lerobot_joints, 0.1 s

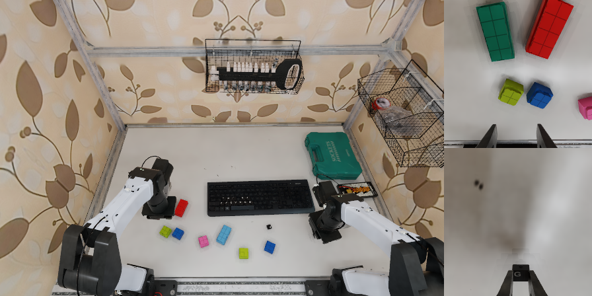R joints 9 74 36 -52 1 84, 178 -278 36, 1 1 -100, -96 -27 -1, 14. L joints -11 81 57 -67 0 -11, 217 262 103, -2 0 -100, 0 -100 0, 36. Camera -123 52 905, 63 1 -78, 0 -100 -1
{"right_j1.pos": 9.0, "right_j2.pos": 73.8, "right_j3.pos": 36.3, "right_j4.pos": -51.6, "right_j5.pos": 0.5, "right_j6.pos": 83.7, "right_grip.pos": 15, "left_j1.pos": -11.2, "left_j2.pos": 80.5, "left_j3.pos": 56.7, "left_j4.pos": -66.9, "left_j5.pos": 0.0, "left_j6.pos": -11.2, "left_grip.pos": 38}

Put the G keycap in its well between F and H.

{"right_j1.pos": 9.1, "right_j2.pos": 72.6, "right_j3.pos": 37.4, "right_j4.pos": -54.8, "right_j5.pos": 0.5, "right_j6.pos": 83.7, "right_grip.pos": 0, "left_j1.pos": -11.2, "left_j2.pos": 80.5, "left_j3.pos": 56.7, "left_j4.pos": -66.9, "left_j5.pos": 0.0, "left_j6.pos": -11.2, "left_grip.pos": 38}
